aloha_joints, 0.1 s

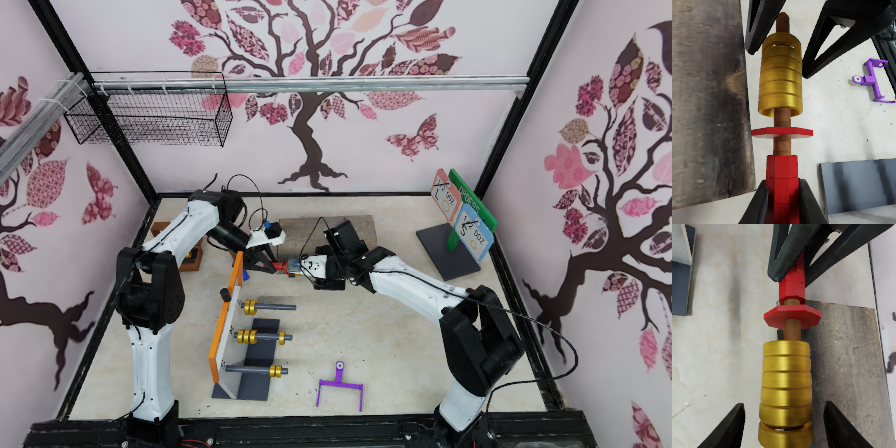R joints 36 98 70 -21 -11 -56, 353 -13 138, 41 53 -74, 89 -5 46, 57. L joints -12 126 110 -81 47 84, 370 101 133, -23 -70 -68, -97 13 20, 20. Camera -124 -51 889, 64 -2 -77, -2 -100 0
[-0.211, 2.206, 1.923, -1.413, 0.827, 1.467, 0.21, 0.631, 1.708, 1.219, -0.368, -0.199, -0.972, 0.61]

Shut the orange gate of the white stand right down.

[-0.211, 2.206, 1.923, -1.413, 0.827, 1.467, 0.00, 0.608, 1.564, 1.206, -0.517, -0.227, -0.966, 0.61]
